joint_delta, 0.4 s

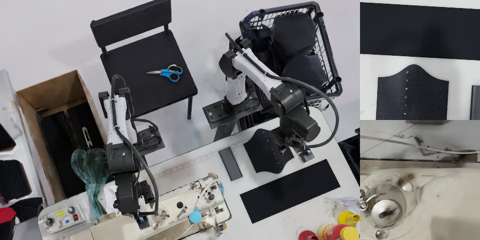R joints -12 78 99 -84 -6 -11, 282 -251 790, 48 0 -88, 1 -100 0, 60. L joints 14 78 95 -84 6 8, 272 263 769, 42 1 -91, 8 -100 2, 52. Camera 449 -188 2189, -27 11 -96, 37 93 0

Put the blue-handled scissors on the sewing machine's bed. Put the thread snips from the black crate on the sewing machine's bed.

R639374361477577560499 L695365278538476238501
